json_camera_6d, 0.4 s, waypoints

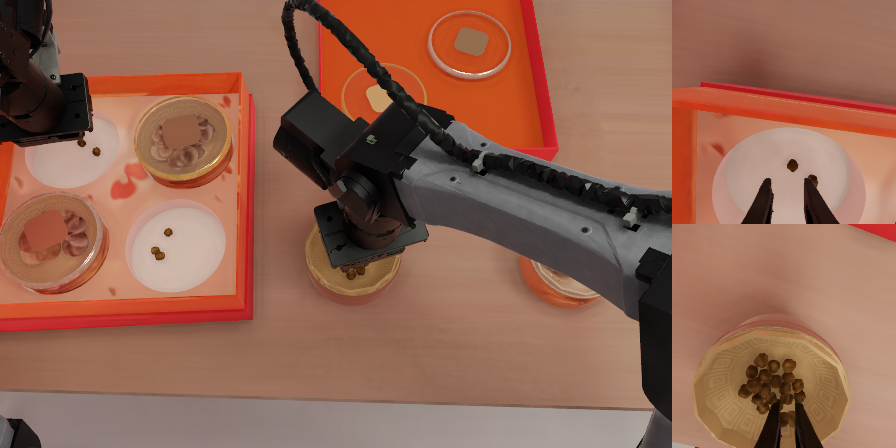R 32 25 712, -3 30 95, 95 -28 12, 12. L -321 -111 766, -7 15 99, 98 -15 9, 24. Camera 725, 0 -39 -92
{"right": {"position": [0.032, 0.025, 0.712], "rotation": [-0.302, -0.912, 0.276, 0.953, -0.279, 0.121], "gripper": 0.012}, "left": {"position": [-0.321, -0.111, 0.766], "rotation": [-0.164, -0.977, 0.136, 0.984, -0.153, 0.089], "gripper": 0.024}}

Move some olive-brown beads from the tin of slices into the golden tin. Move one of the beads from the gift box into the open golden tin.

{"right": {"position": [0.034, 0.026, 0.714], "rotation": [-0.303, -0.911, 0.279, 0.953, -0.283, 0.112], "gripper": 0.000}, "left": {"position": [-0.317, -0.115, 0.767], "rotation": [-0.161, -0.980, 0.121, 0.986, -0.153, 0.067], "gripper": 0.025}}
